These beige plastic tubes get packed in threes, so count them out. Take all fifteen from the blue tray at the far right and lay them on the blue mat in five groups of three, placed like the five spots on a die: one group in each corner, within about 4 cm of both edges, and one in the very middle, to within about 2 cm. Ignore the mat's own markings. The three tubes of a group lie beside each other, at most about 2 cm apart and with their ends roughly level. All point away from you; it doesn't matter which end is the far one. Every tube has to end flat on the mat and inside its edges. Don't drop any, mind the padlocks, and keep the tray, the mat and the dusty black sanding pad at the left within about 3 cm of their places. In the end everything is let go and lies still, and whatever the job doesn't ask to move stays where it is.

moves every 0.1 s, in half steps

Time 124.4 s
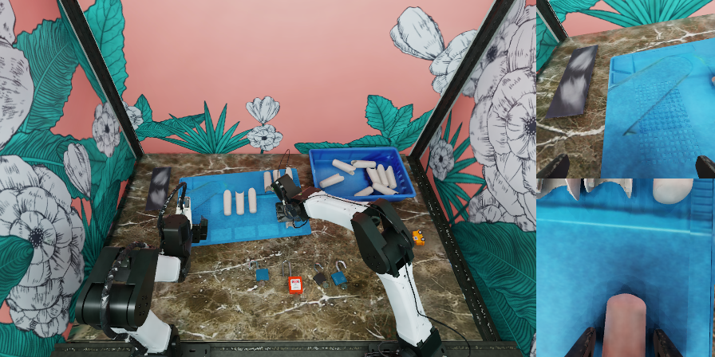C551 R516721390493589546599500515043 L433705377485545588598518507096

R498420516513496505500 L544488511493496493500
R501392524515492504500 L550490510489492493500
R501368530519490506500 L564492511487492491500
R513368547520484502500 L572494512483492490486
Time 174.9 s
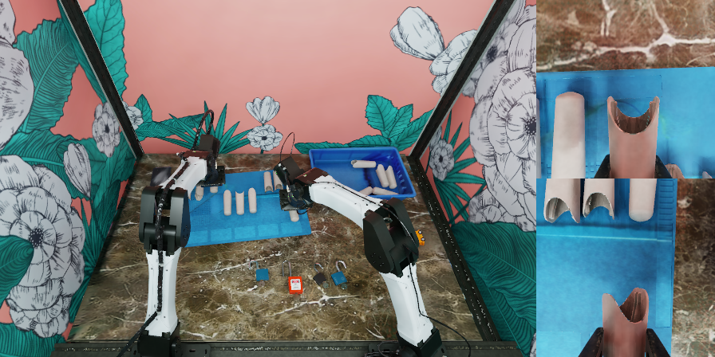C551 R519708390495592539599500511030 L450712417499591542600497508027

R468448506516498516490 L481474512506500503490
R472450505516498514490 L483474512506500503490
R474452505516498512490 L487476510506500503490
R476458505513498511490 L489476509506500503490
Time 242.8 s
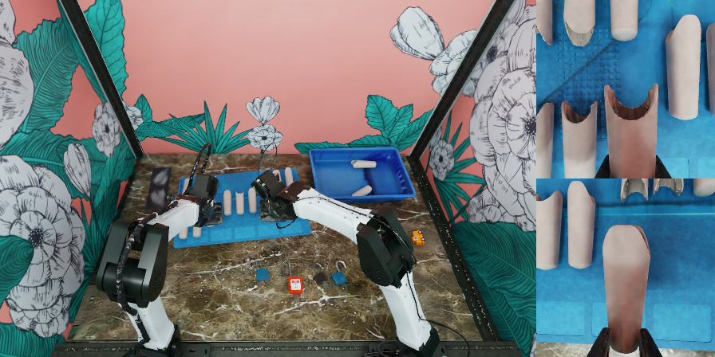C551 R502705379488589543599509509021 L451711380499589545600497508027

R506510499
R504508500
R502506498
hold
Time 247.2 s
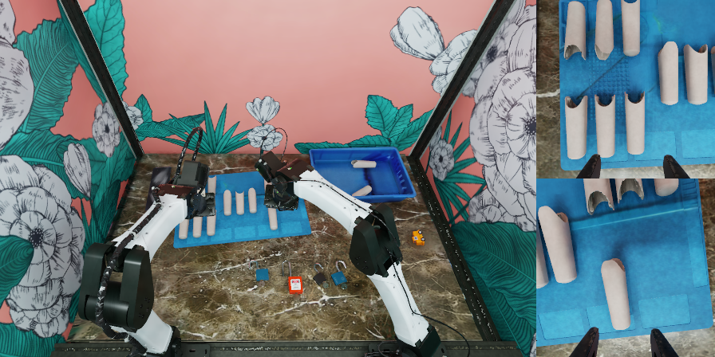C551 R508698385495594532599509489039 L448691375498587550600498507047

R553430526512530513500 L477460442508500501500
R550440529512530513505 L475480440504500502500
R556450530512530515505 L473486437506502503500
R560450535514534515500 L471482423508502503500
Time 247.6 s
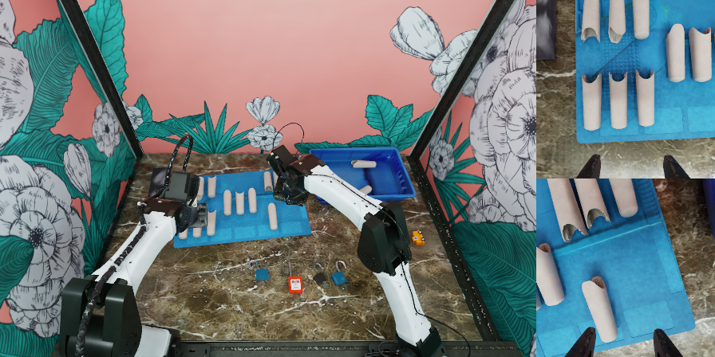C551 R516697388497594535596512476043 L444688364497586551600499507047

R574448546518538518500 L471478425510502501500
R579444557522544520500 L474482434508502501500
R566444549522536518500 L482494450
R564444551522538520500 L487502459498504500500
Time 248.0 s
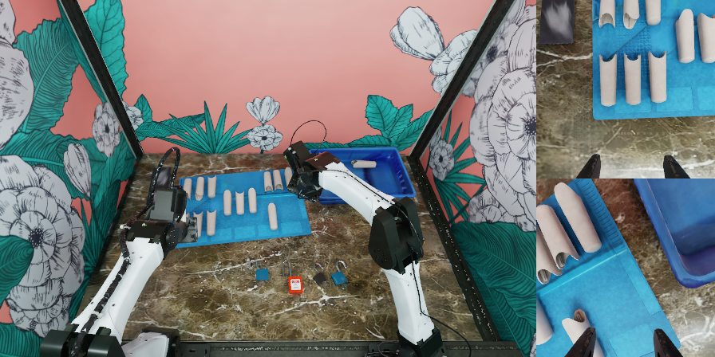C551 R528697395500592540589517459043 L439686354496584554600501507047

R564448551524538519500 L490504465496504500500
R557450544522534518500 L493504473
R564450547522536518500 L498500482
R570450552524540519500 L501498492
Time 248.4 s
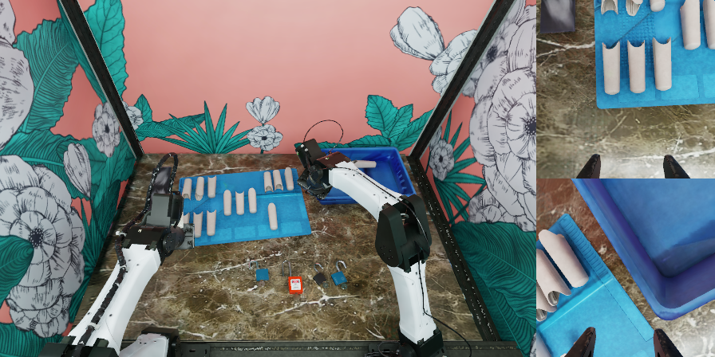C551 R536698401503590544581524446043 L438687350495585552600501506047

R562450545524534517500 L502496498
R566450549524536519500 L500496498
R568450553526538519500 L500494500
R558448548526534517500 L500494500
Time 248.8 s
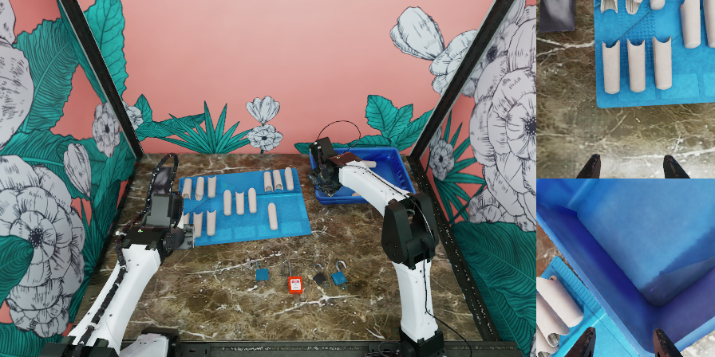C551 R546700408506587549569532435043 L438688350496586551600502506047

R568450549526536517500 L502494500
R570454552526538517500 L502494500
R562454545524534515500 L500494500
R568458549526536517500 L500494500
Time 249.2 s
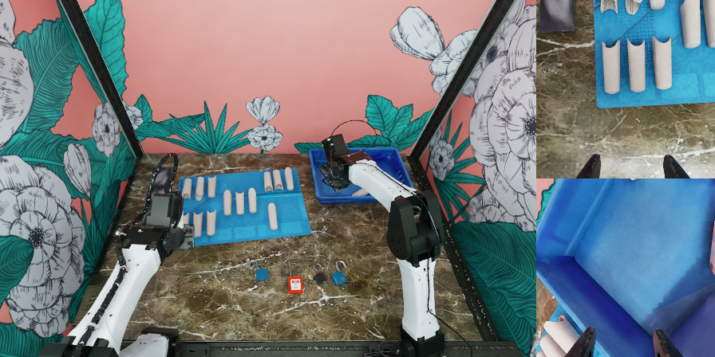C551 R556699414510583554555541427043 L438688350496586551600502506047

R572468550526538517500 L502494500
R562474545522534516500 L502494500
R568478551522536516500 L502494500
R573488554522538516500 L502494500
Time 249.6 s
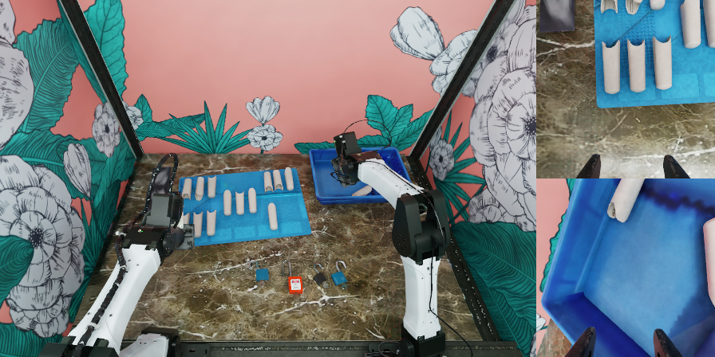C551 R566698420514579559540550423043 L438688350496586552600501506047

R562492549520532514500 L502494500
R567496555522536514500 L500494500
R569490561524538513500 L500496500
R559482560526532513500
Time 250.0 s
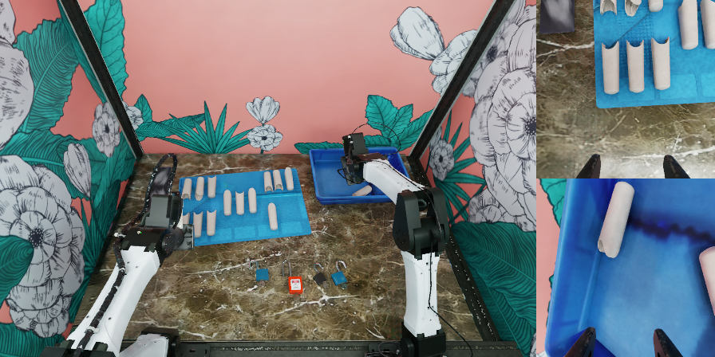C551 R575702426520577561524556421043 L438687349496585552600501506047

R565484561526534513500
R565488559526534513500
R557486556524532513500
R546494549519526510500
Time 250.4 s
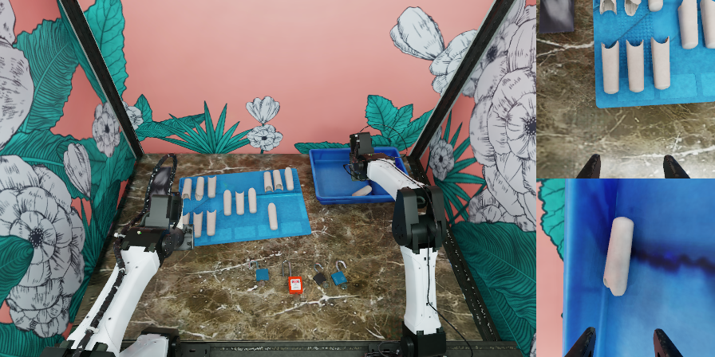C551 R583705433526574563509563423043 L438687349496585552600501506047

R537496542517522508500
R529496539515518506500
R528496533515516506500
R525492529513514505500
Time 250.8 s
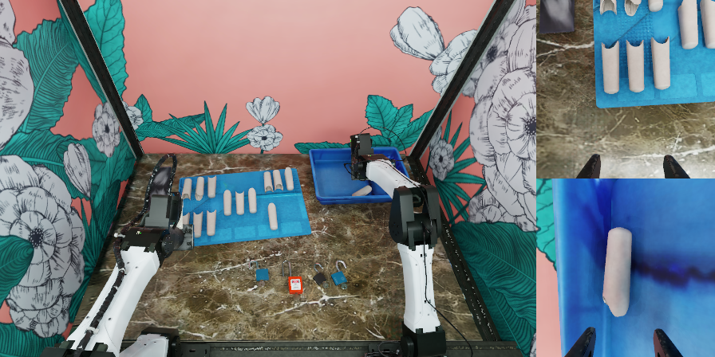C551 R586709436528572563502565424043 L438687349496585552600501506047

R523488526510510503500
R521486528510508503500
R519488526508506501500
R519490524508506501500
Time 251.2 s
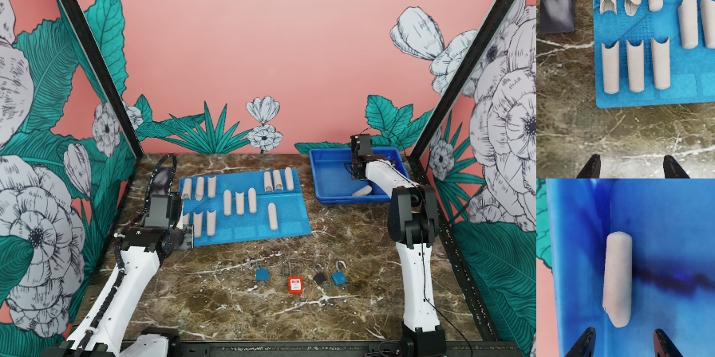C551 R587711438529572563500566425043 L438687349496585552600501506047

R519492522506504501500
R516488518506504501500
R516482516508504501500
R516480512508504501500
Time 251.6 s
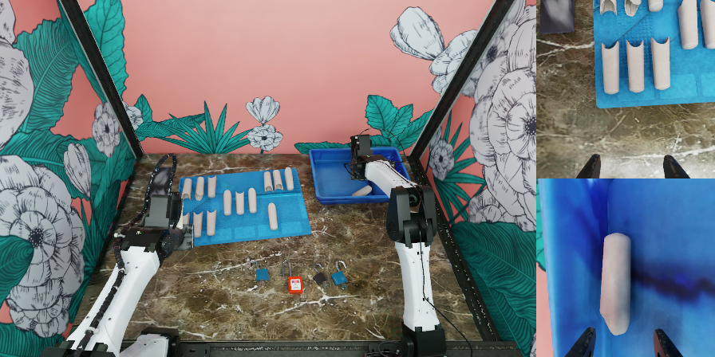C551 R587712439529572563500566425043 L438687349496585553600501506047

R514478513508504501500
R513480511506504501500
R513480511506504501500
R513480511506504501500
R513480511506504501500
R513480511506504501500
R513480511506504501500
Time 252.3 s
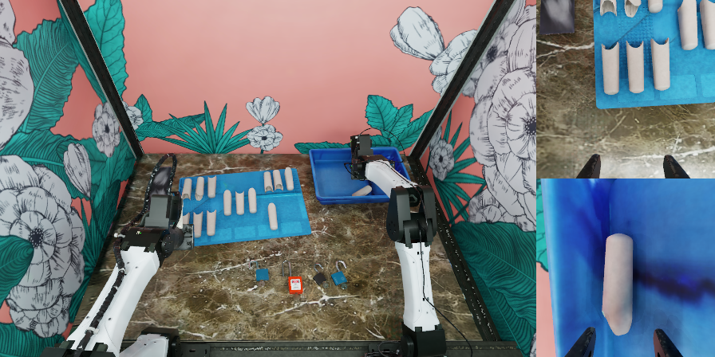C551 R588712440529571564500567425043 L438687349496585553600501506047

R513482511506504501500
R509486507
R504492504
R500494502
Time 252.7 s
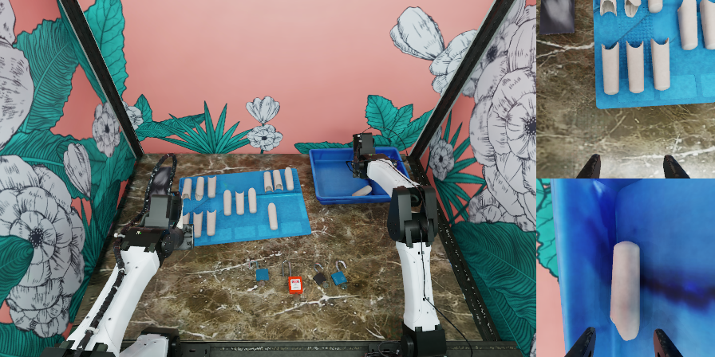C551 R589710441530570564498568427043 L438687349496585553600501506047

R500494502
R500494502
R500494502
R500494502
R500496502
R500496502
R500496502
R500496502
R500496502
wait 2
R501506510
R504516518
R509532523498500498500
R510548521494500499500
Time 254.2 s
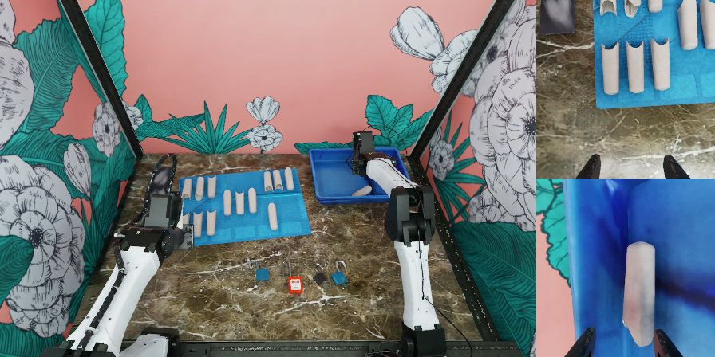C551 R590710445530568567498570429043 L438687349496585553600501506047

R512552513492498499500
R509546505490498499500
R504538502490498499500
R500526502492496499500
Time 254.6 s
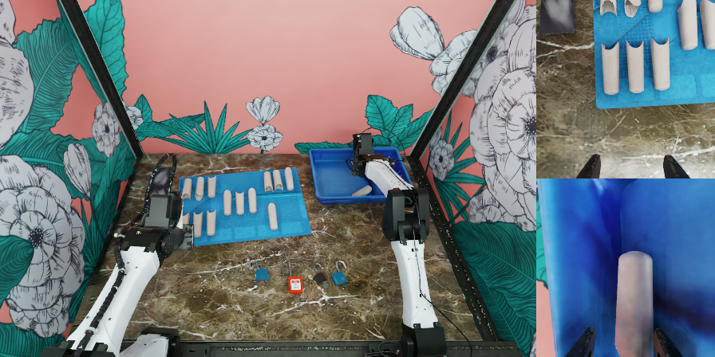C551 R591715447531569566497570429043 L438687349496585553600501506047

R498526500492496499500
R498532498492496499500
R498530498492496499500
R500534496490496499496
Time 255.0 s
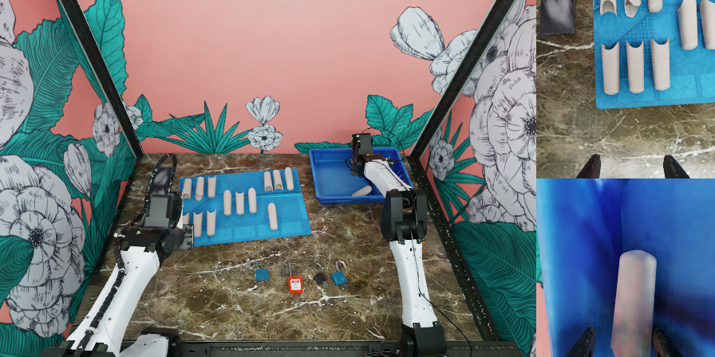C551 R591716449531569566497570429043 L438687349496585553600501506047

R499534494490496499500
R499530494490496499490
R499530490490496499492
R499526490492496499495
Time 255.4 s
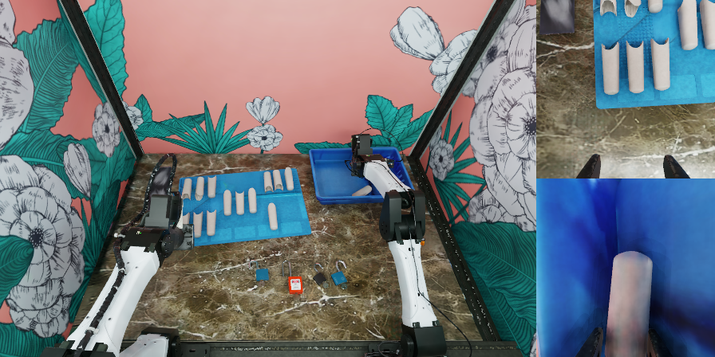C551 R592718449531569565497569428032 L438687349496585553600501506047

R499522490492496499500
R499522490492496499477
R499522490492496499477
R499522490492496499481
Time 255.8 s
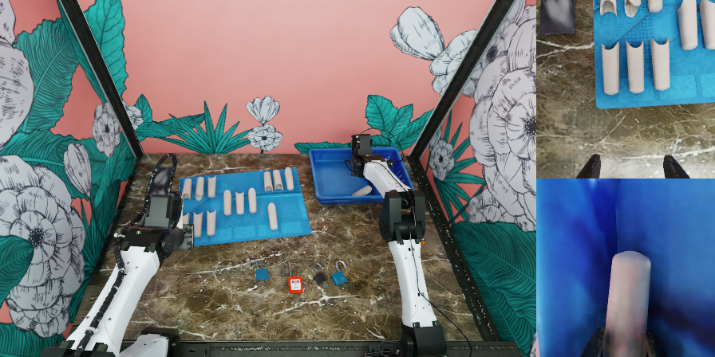C551 R592718449531569565497569428029 L438687349496585553600501506047

R499522490492496499481
R499522490492496499481
R497522490492496499490
R497520490492496499490
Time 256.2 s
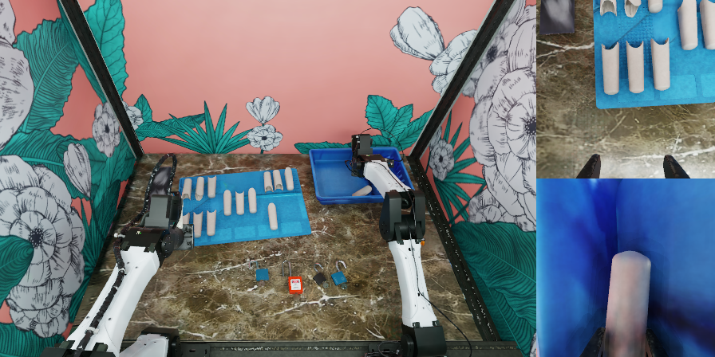C551 R592718449531569565498569428028 L438687349496585553600501506047

R497520490492496501490
R497520490492498501490
R497520490492498501490
R497520490494498501490
R497520490494498501490
R497522490492498501490
R497522490492498501490
R497520490492498501490
R497520490492498501490
R497520490492498501490
R497520490492498501490
R497520490492498501490
R497520490492498501490
R497520490494498501490
R497520490494498501490
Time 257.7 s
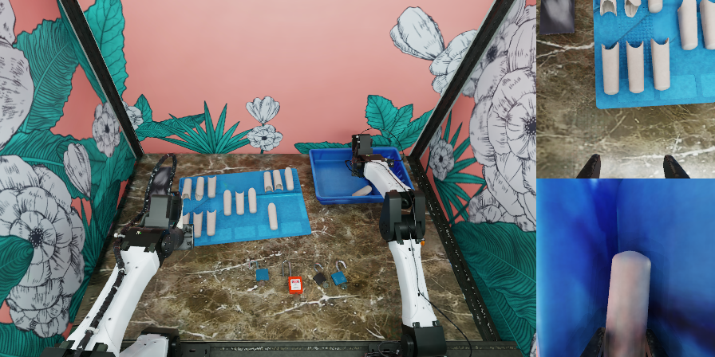C551 R592718449531569565498569428028 L438687349496585553600501506047

R499520492494498501490
R497520490494498501490
R497520490494498501490
R497520490494498499490
R497520490494498499490
R497520490494498499490
R497520490494498501490
R497520490494498501490
R497484490500498500490
R495450489506498501490
R491410475506494499490
R488368465506490497490
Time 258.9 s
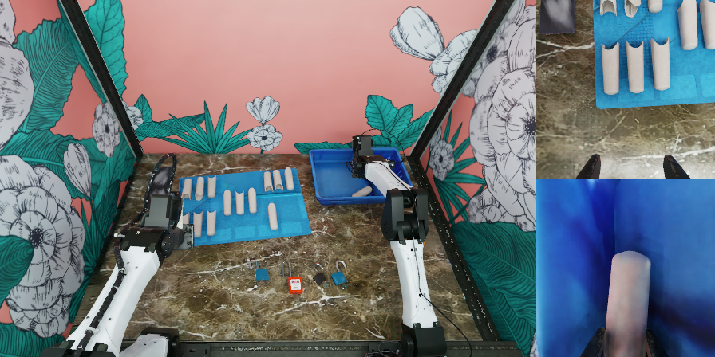C551 R592718446530571564499567426028 L438687349496585553600501506047

R471348459501478490490
R474352481509482493490
R462346480509474489490
R442366472507468487490
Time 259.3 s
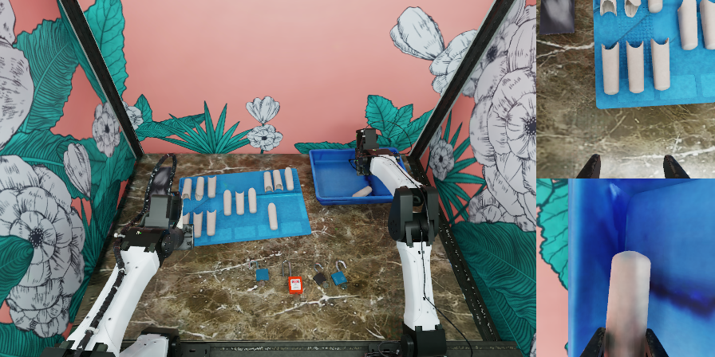C551 R590707440527574562509562422028 L438687349496585553600501506047

R425382458500462484490
R430390466505466487490
R428392470507466487490
R430396466507466487490
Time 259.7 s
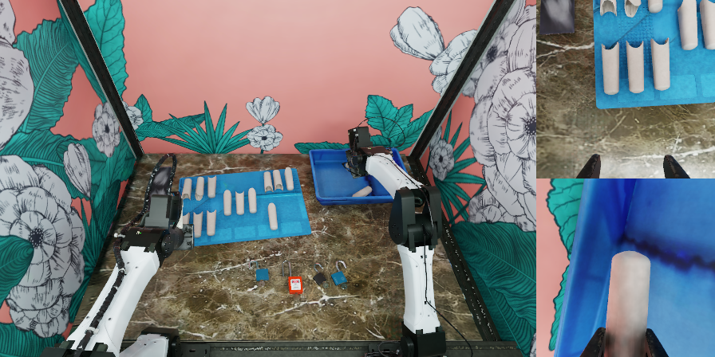C551 R579702432522577559528553420028 L438687349496585553600501506047

R440402471507472489490
R434402467507470489490
R428402466507466489490
R438408469509470491490
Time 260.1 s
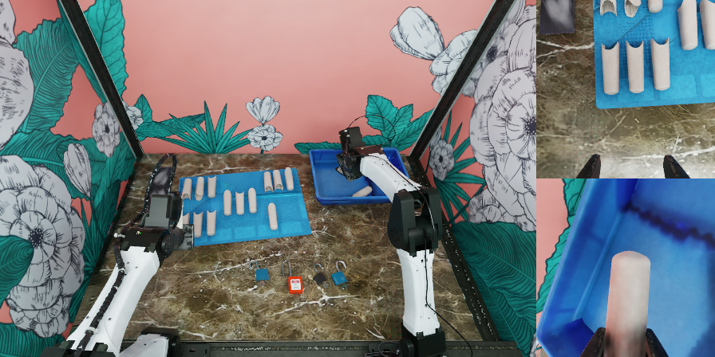C551 R570700425517580557545545423028 L438687349496585553600501506047

R432408466509468489490
R429408464509466489490
R438412467509472491490
R434414465509470491490
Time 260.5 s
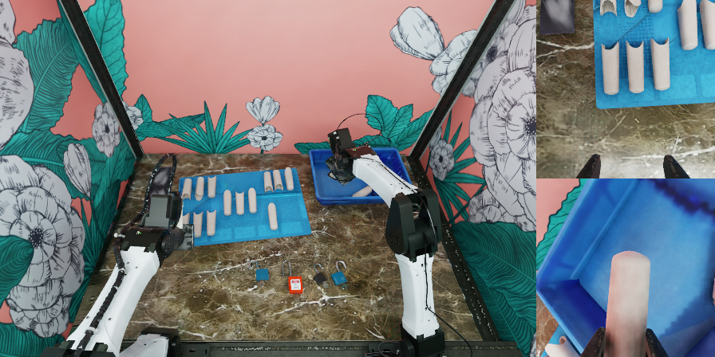C551 R560697419513582555560537429028 L438687349496585553600501506047

R429416462509468491490
R440420465509470493490
R433420461509468493490
R431420460507466491490
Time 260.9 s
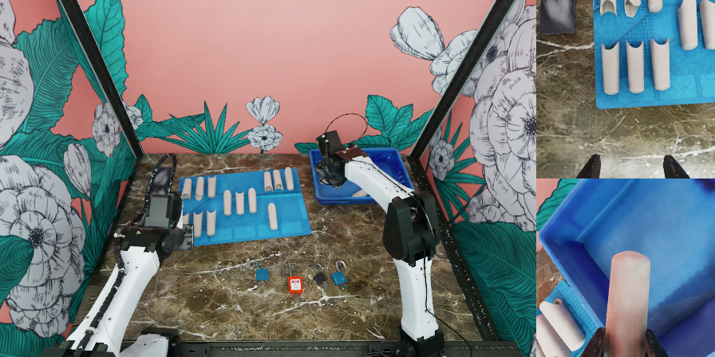C551 R550696412510584553573529439028 L438687349496585553600501506047

R440422467509472493490
R433424463509468493490
R429422462509466493490
R440418469512472497490
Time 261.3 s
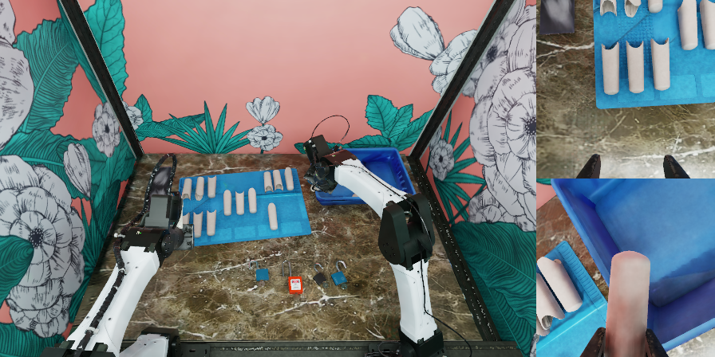C551 R541696405508587549585520451028 L438687349496585553600501506047

R434418465512470497490
R429418464512466497490
R436418471512470499490
R430418468512468499490
